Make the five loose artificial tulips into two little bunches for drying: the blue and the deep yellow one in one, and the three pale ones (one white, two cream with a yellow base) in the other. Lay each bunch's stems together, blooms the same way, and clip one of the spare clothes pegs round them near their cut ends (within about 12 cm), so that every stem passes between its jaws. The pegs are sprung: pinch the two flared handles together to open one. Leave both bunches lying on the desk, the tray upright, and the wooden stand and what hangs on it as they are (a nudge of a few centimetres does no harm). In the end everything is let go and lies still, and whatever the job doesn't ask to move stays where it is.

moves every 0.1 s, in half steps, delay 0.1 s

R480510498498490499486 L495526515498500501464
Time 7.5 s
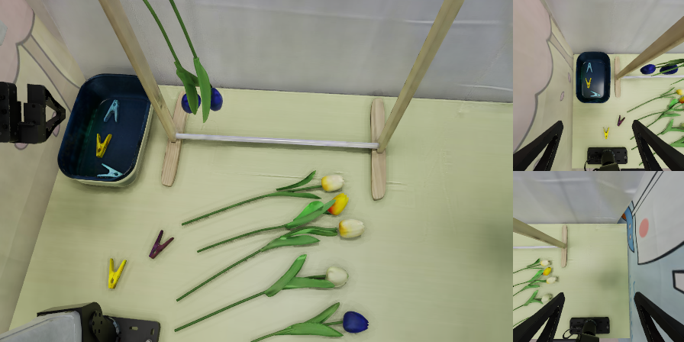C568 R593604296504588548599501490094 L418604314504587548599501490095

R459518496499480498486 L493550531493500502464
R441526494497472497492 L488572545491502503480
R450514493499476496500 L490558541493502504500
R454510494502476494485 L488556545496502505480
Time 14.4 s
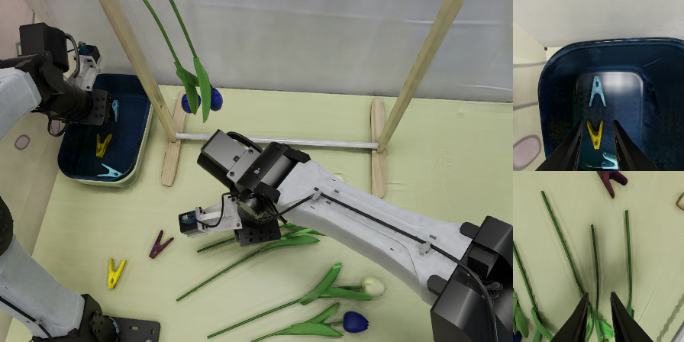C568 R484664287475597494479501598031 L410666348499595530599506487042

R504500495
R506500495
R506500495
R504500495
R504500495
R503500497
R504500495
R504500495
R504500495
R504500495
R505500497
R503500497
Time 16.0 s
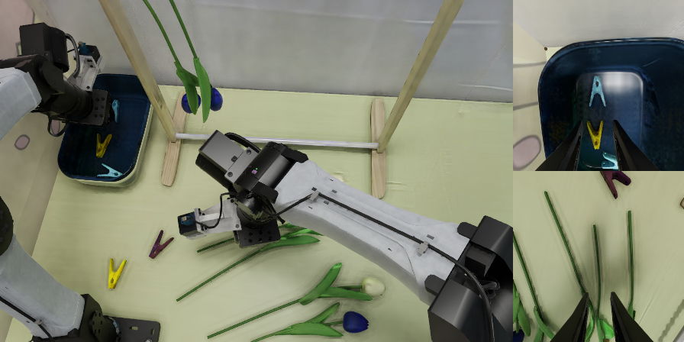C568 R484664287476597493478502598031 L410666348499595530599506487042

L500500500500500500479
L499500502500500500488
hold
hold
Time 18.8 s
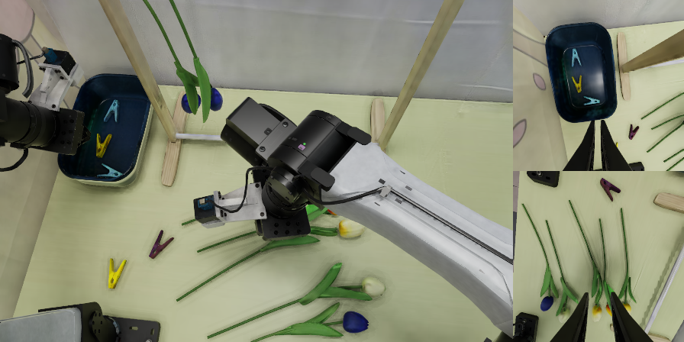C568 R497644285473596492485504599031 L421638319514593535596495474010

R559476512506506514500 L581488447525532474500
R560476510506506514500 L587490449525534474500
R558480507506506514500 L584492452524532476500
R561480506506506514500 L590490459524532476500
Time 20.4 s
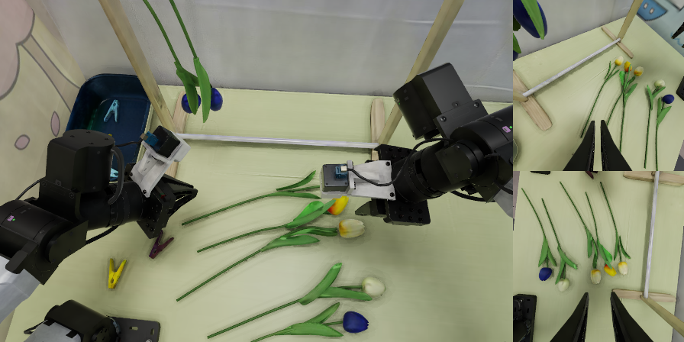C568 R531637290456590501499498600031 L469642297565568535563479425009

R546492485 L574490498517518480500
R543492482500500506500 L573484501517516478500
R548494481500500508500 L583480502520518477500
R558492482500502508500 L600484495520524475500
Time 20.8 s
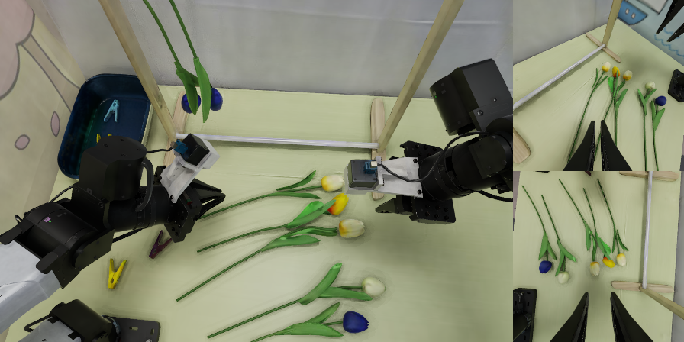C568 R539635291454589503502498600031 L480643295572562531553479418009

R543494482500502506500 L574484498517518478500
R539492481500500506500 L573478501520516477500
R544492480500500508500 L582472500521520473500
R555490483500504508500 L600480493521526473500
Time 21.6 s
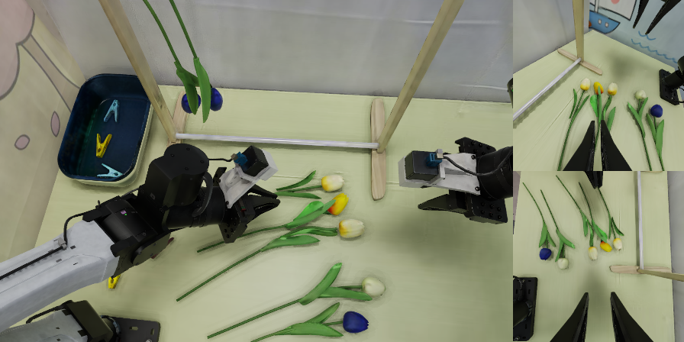C568 R554634291450586505507498600031 L502648294583551520534481408009

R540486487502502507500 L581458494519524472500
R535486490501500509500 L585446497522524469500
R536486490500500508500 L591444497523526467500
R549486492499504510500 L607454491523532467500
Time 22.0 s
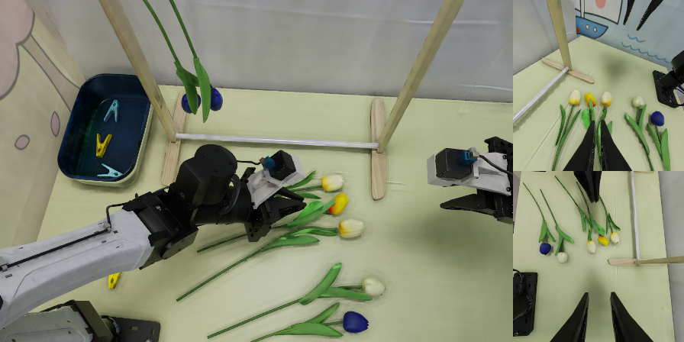C568 R561632291448585508510497599031 L514649294589545513523482404009

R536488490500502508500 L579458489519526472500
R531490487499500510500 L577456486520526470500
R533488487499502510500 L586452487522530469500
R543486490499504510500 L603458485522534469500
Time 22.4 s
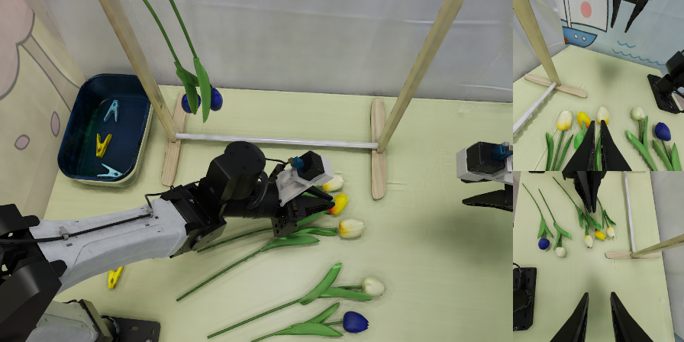C568 R568631292445583510513496599031 L525650294593537505512485402009

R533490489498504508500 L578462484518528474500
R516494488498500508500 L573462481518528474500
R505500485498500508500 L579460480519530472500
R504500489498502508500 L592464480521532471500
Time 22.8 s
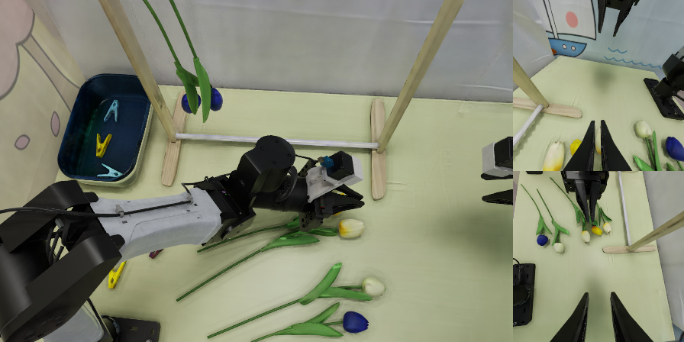C568 R573631293444582512514496599031 L537649294595530497500490401009

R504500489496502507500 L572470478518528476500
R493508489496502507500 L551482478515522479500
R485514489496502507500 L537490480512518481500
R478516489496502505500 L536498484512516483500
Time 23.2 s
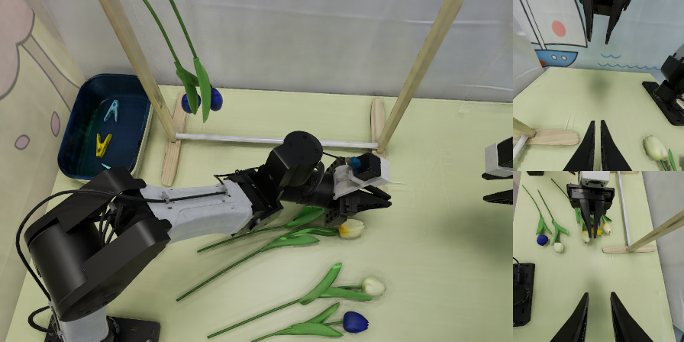C568 R574631293443581512515496599031 L546651294596525489491494401009

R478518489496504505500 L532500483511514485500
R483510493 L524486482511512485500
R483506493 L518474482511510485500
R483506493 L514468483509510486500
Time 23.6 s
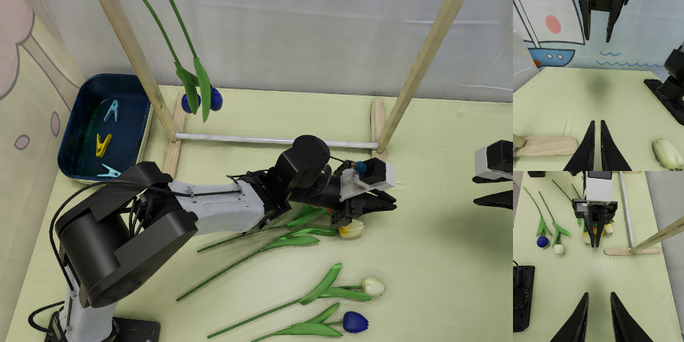C568 R572634293442581511515498599031 L549655294596524487488495401009

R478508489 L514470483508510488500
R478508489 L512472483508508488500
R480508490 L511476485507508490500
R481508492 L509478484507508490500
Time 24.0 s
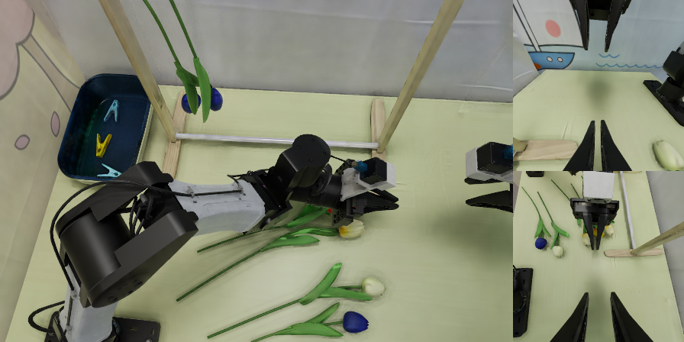C568 R569636293442581510515498599031 L549654294597523487487496401009

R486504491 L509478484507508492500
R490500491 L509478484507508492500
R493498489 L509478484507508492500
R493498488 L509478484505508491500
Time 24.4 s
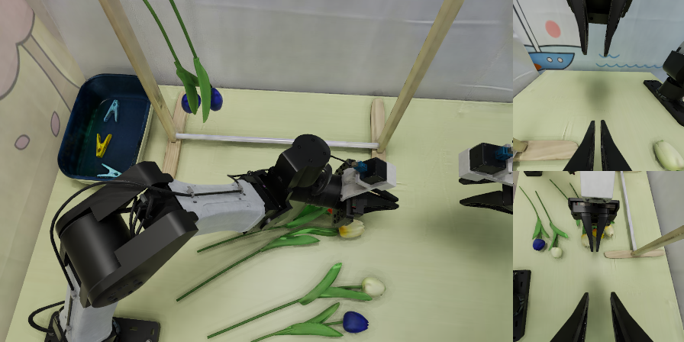C568 R569637293442581511515498599031 L549654294597523487487496401009

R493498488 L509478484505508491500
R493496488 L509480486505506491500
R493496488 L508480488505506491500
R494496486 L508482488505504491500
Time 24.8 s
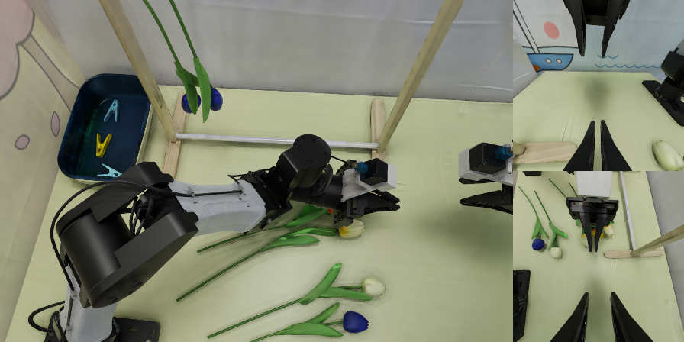C568 R569637294442581511515497599031 L550653293597522486486497401009

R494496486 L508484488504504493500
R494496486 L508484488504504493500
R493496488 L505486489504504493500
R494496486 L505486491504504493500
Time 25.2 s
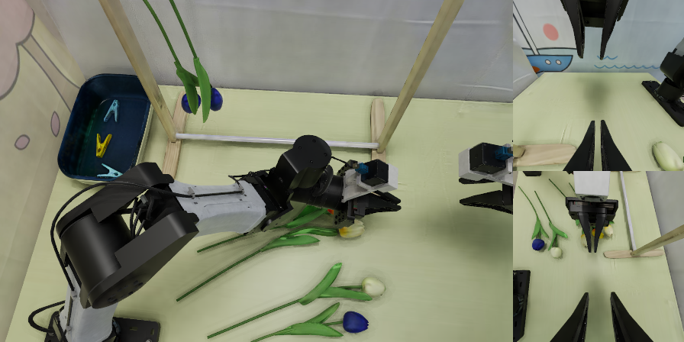C568 R569637293442581511515497599031 L550653293597521485486497401009

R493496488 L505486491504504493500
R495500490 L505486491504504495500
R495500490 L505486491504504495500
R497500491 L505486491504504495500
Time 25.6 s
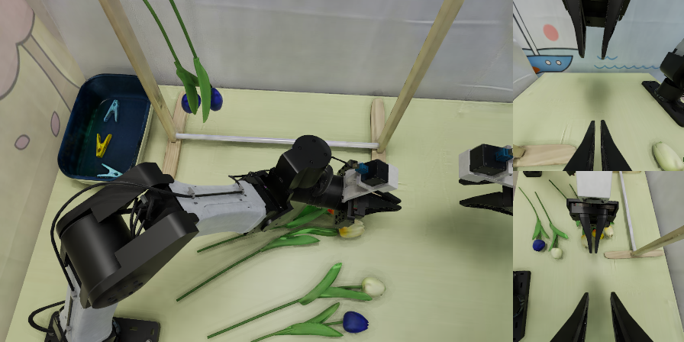C568 R568637293442580512516497599031 L550653293597521485486497401009

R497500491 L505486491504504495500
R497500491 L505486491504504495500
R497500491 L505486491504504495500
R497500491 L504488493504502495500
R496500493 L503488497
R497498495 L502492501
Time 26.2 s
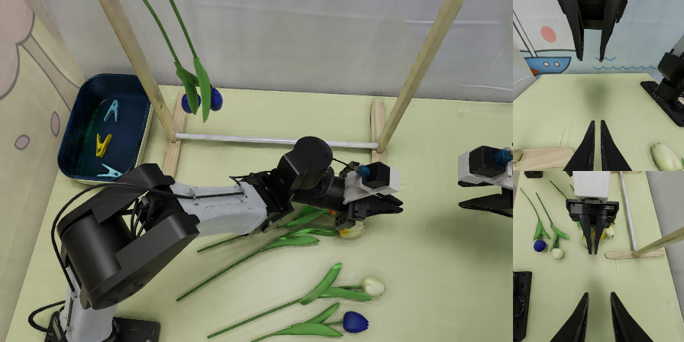C568 R568637292441580512516498599031 L550652291597520484484499401009

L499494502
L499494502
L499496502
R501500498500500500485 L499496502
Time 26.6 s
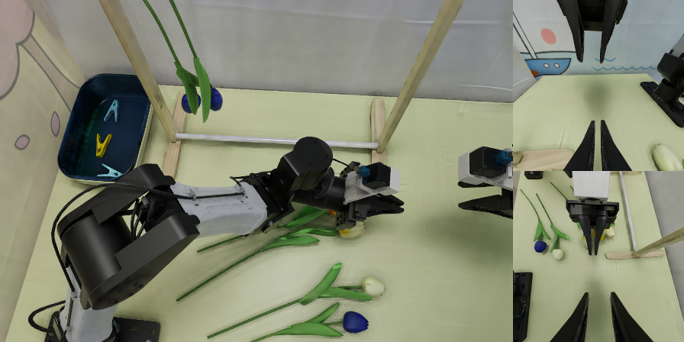C568 R568637292441580512516498599031 L551652291597520484484499401009

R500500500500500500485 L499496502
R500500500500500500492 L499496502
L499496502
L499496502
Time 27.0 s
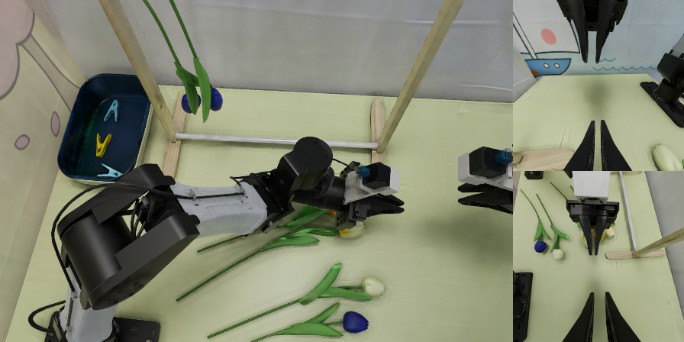C568 R568637292441580512516498599016 L551652291597519484484499401009

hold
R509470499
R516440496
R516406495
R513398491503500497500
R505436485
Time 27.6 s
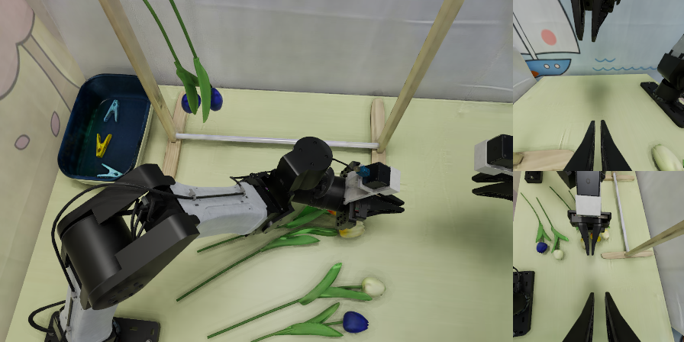C568 R570624294443580518517490598016 L551652291597519484484499401009

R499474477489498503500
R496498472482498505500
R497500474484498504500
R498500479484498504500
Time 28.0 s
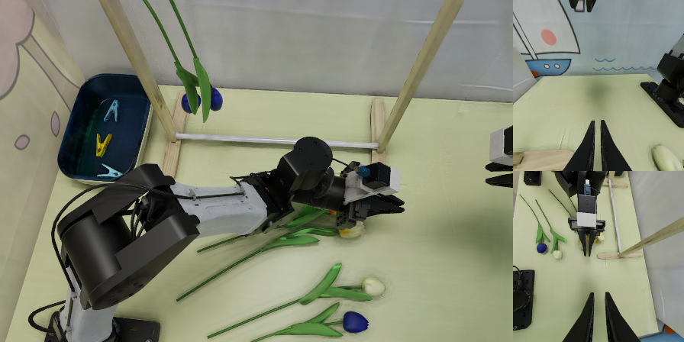C568 R570621294444580519517489598016 L551652291597519484484499401009

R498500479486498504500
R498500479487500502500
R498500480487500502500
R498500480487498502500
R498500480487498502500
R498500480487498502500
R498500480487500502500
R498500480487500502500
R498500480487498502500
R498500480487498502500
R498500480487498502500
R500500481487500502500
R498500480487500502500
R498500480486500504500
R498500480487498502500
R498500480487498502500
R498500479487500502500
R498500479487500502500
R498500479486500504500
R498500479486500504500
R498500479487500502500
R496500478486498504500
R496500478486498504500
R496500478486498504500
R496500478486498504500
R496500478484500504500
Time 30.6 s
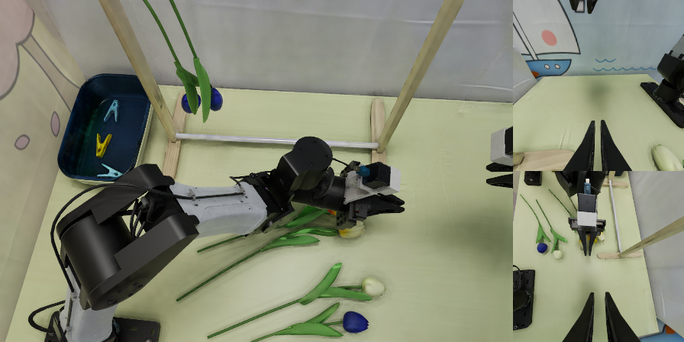C568 R570621294444580519517489598016 L551651292597519484484500401009

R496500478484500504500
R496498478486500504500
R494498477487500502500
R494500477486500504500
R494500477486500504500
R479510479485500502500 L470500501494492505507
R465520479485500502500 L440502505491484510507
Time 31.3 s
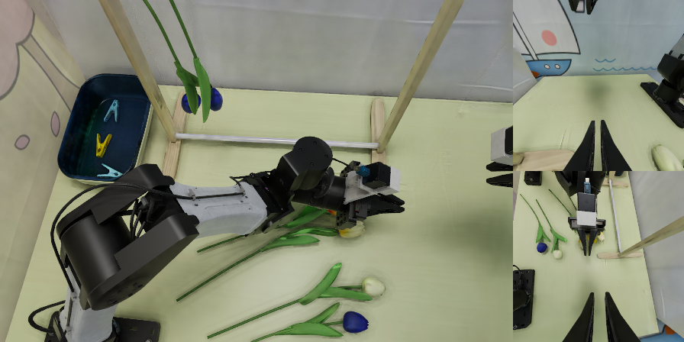C568 R570621294443580519517489598016 L550652291597520485485499401011

R453532482484502499500 L417500506488478513506
R464526487490502497500 L438494517491482510500
R472524504500506494507 L437502521490478512509
R474528515505506491507 L430516516485478516509
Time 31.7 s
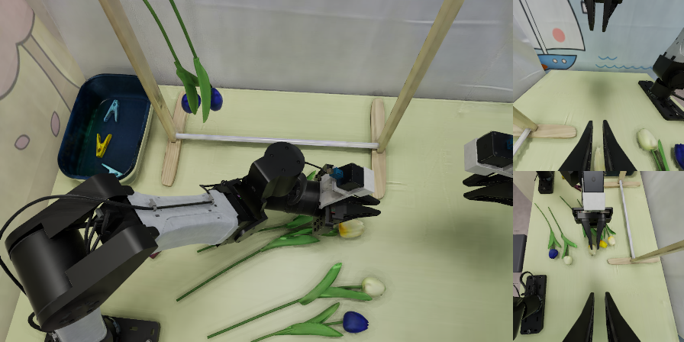C568 R563624290441580510516500599019 L539648292597522493494497400019

R467536519505506489500 L411526510481474521506
R478526523507506490500 L435518514485478516500
R479526527509506490500 L437516514485478514508
R477526528509506490500 L429522514484478518508
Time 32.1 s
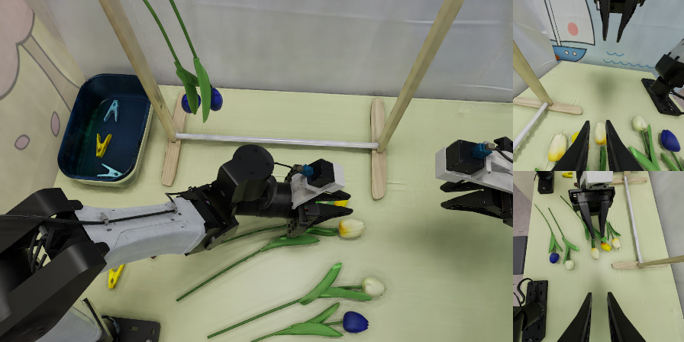C568 R557629289442581508517502599022 L528647292596527502505492400026

R465532525509504490500 L410528512481474521505
R475524526509504490500 L432520511484478518500
R475522526512504489506 L432522511482478518506
R473522527512504489506 L426530509479478521506
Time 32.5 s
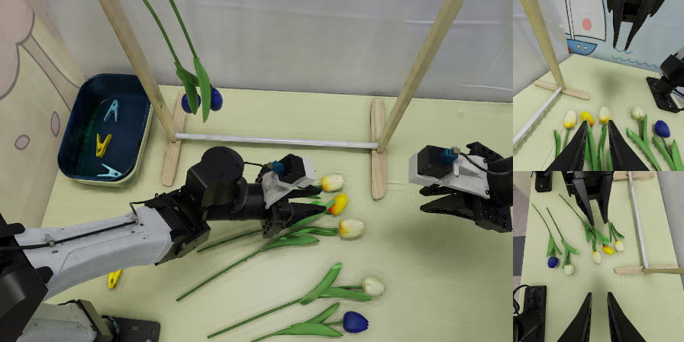C568 R551633289444583506516503599025 L516646294594533512517488402032

R461526524512502489500 L407534511478474525500
R473518525511504491500 L429528507481480519500
R473516527513502491500 L429530506481480519500
R469518526513502491500 L422538503477478522500
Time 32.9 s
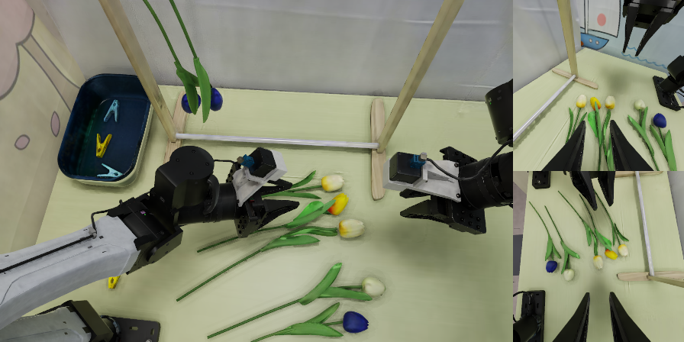C568 R545636289447585504514504599028 L505646296590539521528485405034

R458522523512498489500 L405538504475474526500
R468518522511500491500 L428532503479480521500
R469516526511500491500 L429534499479482521505
R465520525509498490500 L421544499474480523505
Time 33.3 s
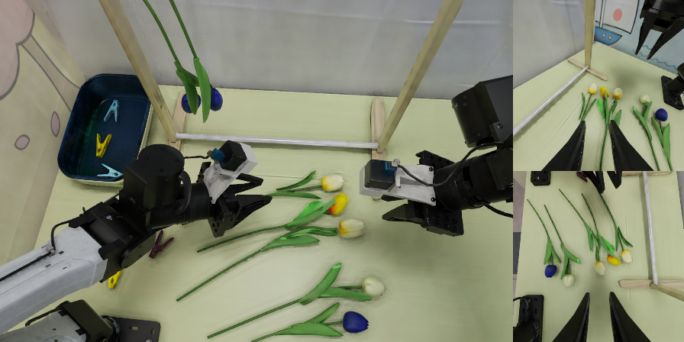C568 R539638288449586503511503599028 L493645298584546529540482410036

R454524521507496490500 L404540500473476525500
R464520522509498490500 L426534496479484521500
R463518526511498491500 L427536492478484523500
R458516527511496491500 L423538493476484524500
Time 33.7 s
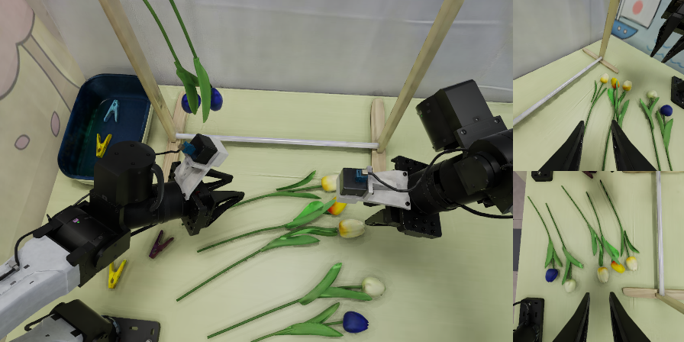C568 R533641287453588499506505600028 L481647300577554535552480417038

R449518524509494490500 L406530498476478524500
R460512529512496493500 L430520497482486518500
R458506533514498494500 L434514498482486518500
R452504533516496495500 L429512499481486519500
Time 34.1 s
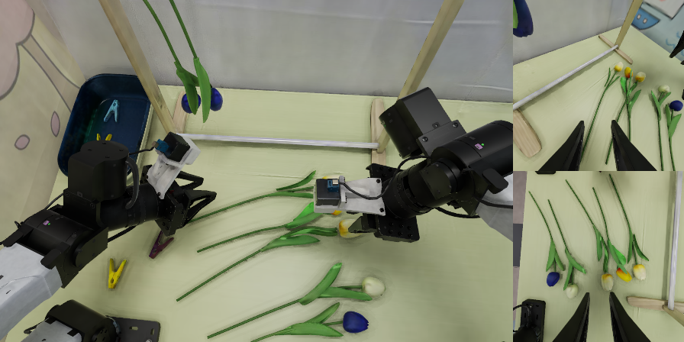C568 R527644285457590494501508600028 L469649301567562539563479426038

R440508532514494494500 L413508503481480519500
R453506532514496496500 L436506497485488516500
R453506532514498496500 L435508499483488516500
R448506532514496496500 L430510504480486517500
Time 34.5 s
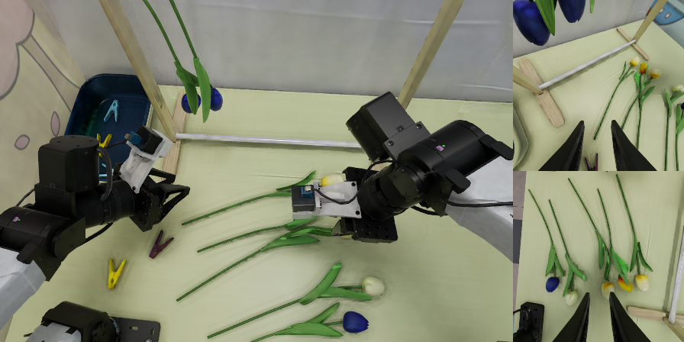C568 R521646284461592491497509600028 L457649302558569543572480434038

R437510529514494496500 L417508512480480519500
R431514527514494496500 L417512518477480520500
R431516527514494496500 L420516522475480521500
R433512528514494496500 L423516525475480521500
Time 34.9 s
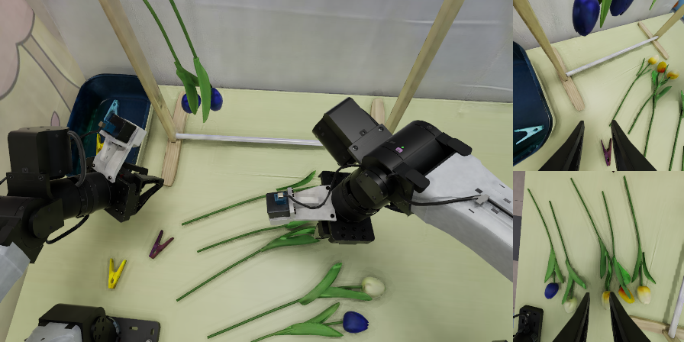C568 R512649283466593488491510599028 L444648308545576546583483446038

R430512529514496496500 L425516532477480522500
R431514527514496496500 L427514540477480520500
R432516525512496495500 L428514545477478520500
R432518523512496495500 L432514550477478520500
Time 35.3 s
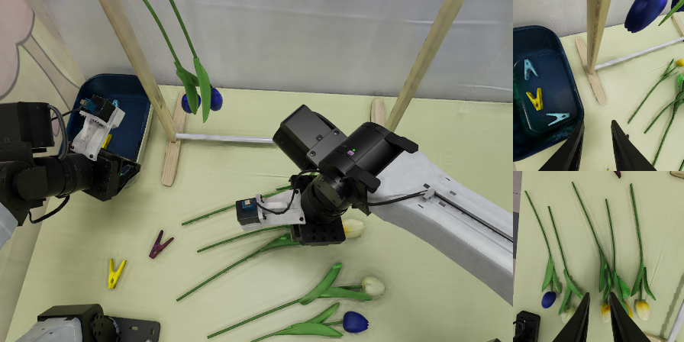C568 R503651283470594486486510599028 L432649316532584545590488458038

R433518521512496495500 L436516553477478520500
R434518517510496495500 L436516560475476520500
R452512519509498497500 L451516537479480514500
R453514517509498499500 L451516537479480514500
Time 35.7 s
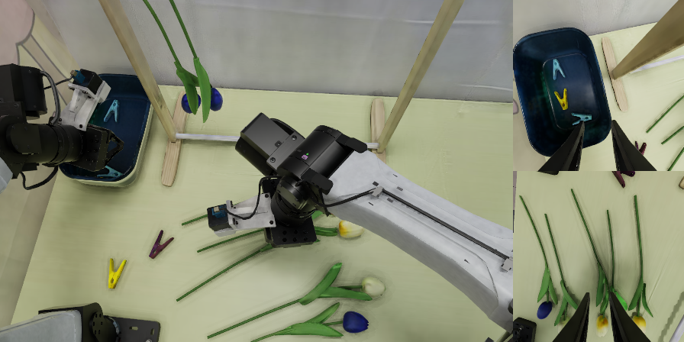C568 R495654283474595485483511598028 L424649327519589542594496467038

R453518517509498497500 L450518539479478514500
R439522515509496497500 L441520557476474516500
R450520514509496497500 L452522540478478512500
R459532512509498499500 L456534535478478510500
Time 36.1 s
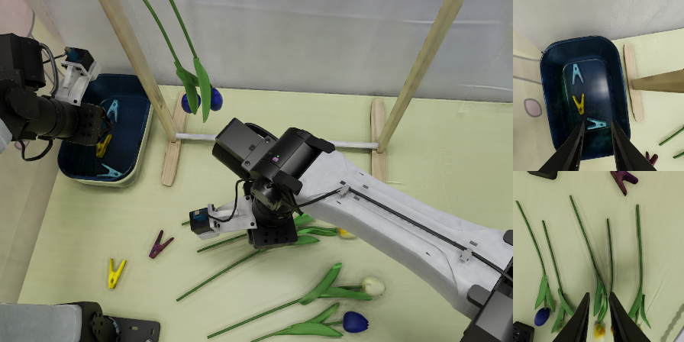C568 R489657282477596484480512597028 L417650336508592539597502476038

R466540515508500500500 L458546535478480510500
R463548518510502501500 L457552543480480511500
R465540519511500504500 L466560536483486507500
R471526518511500504500 L477558522486490504500
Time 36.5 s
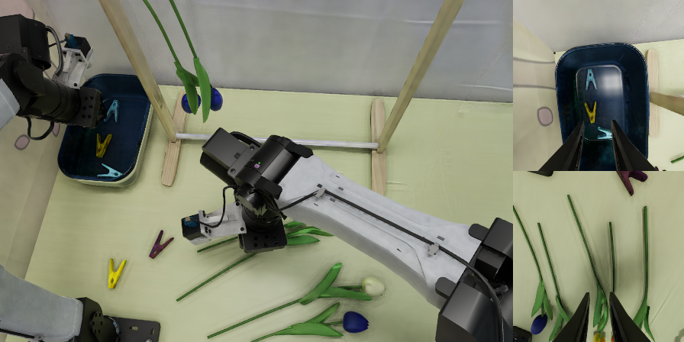C568 R486662281479596483480513597028 L412655343500594534598506483038

R480516519511502504500 L484552518491492501500
R481514519511502504500 L488546519494494500500
R481514519511502504500 L488542517494494500500
R482514518510500503500 L490540514494496500500
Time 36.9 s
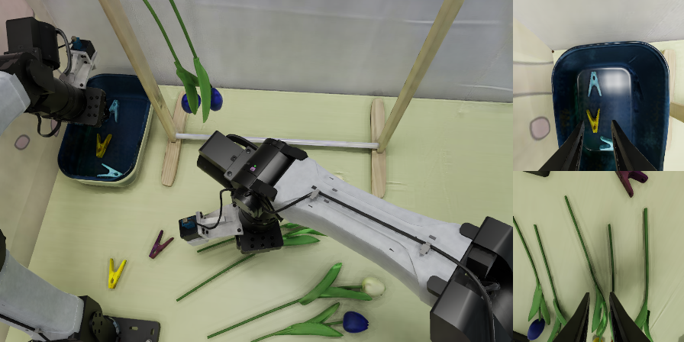C568 R486662282478596483480512597028 L411660346499594533599506484038

R482514518510500503500 L490538512492496500500
R483514516510500503500 L491538510492496500500
R483514516510500503500 L491538508492496500500
R484514518510500503500 L491536510492496498500
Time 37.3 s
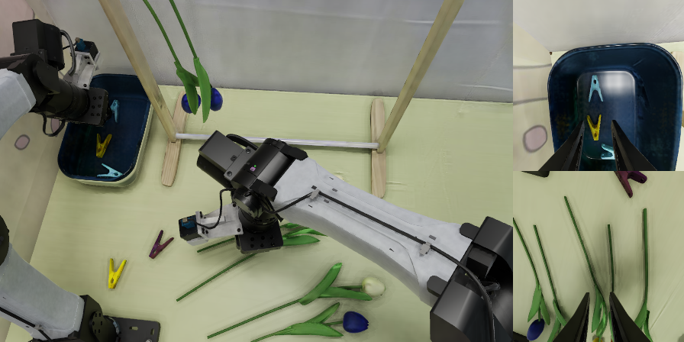C568 R486662282478596483480512597028 L411663347499594533599506484038

R483514516510500503500 L492530506492496498500
R483514516510500503500 L493526504492496498500
R483514516510500503500 L493522502492496500500
R483514516510500503500 L494520500492496500500
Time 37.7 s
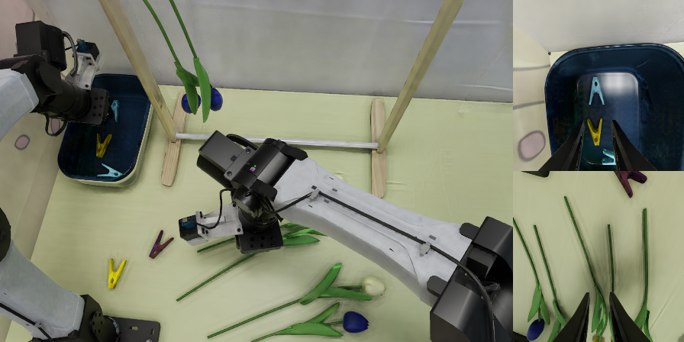C568 R486662282478596483480512597028 L410664348499594533599507485038

R484514518510500503500 L494522500492496500500
R485514514510500503500 L494522498492496498500
R490510512506500502500 L496522499492496498500
R493508508 L494522498492496498500
